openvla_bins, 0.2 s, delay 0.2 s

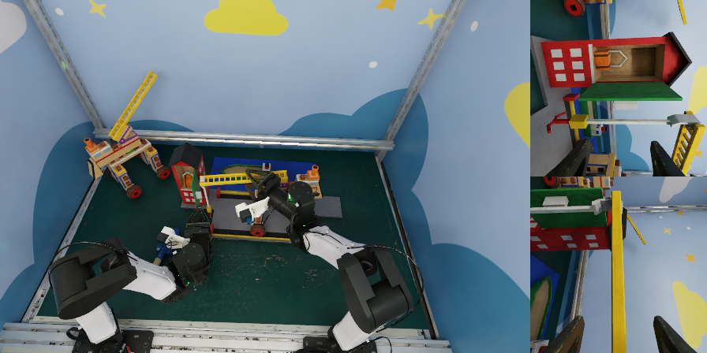R -46 8 831, -77 -51 38, 3 -62 -78, 61. L -195 115 858, -10 -77 62, 5 -63 -77, 55. Camera 901, 3 -62 -78

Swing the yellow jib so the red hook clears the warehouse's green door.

128 128 128 128 128 128 170 128 128 128 128 128 128 154
